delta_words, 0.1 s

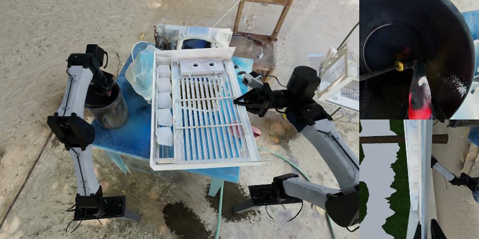R 168 490 346, -100 2 -8, 3 100 -2, 11. L -354 691 570, -6 96 26, 38 -22 90, 26. Camera 882, -2 86 51, 100 3 0

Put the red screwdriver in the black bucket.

R right 0 close 11 L left 7 down 23 near 2 tipnear 4 tipright 2 close 26
